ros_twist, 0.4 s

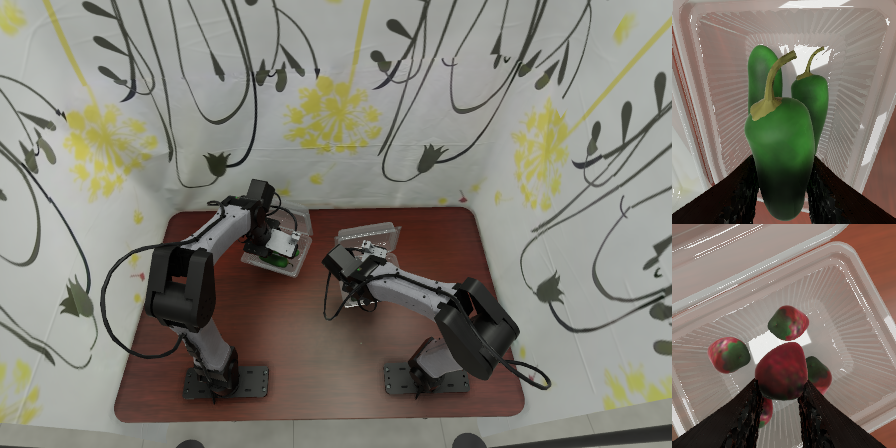R 232 -114 62, 45 -17 -88, -33 -94 2, 26. L 340 153 74, 19 -8 -98, -92 32 -21, 32. Camera -176 -32 969, 55 0 -84, -2 -100 -1

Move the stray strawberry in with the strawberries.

right_twist: {linear: {x: -0.001, y: 0.000, z: -0.040}, angular: {x: 0.01, y: 0.00, z: 0.00}}
right_gripper: {position: 0.023}
left_twist: {linear: {x: 0.000, y: 0.004, z: -0.037}, angular: {x: 0.00, y: 0.00, z: 0.00}}
left_gripper: {position: 0.027}
